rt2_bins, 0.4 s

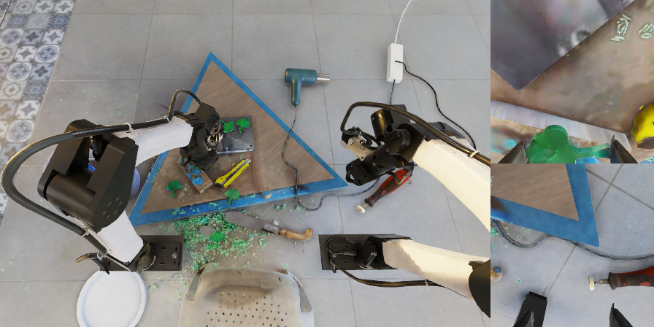R 219 -302 144, -1 0 -100, 44 -90 -1, 51. L 289 169 55, -2 2 -100, -56 -83 -1, 58. Camera 53 28 755, 31 -1 -95, -1 -100 0

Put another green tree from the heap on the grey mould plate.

0 128 128 128 128 128 128 111 170 60 121 129 127 130 209
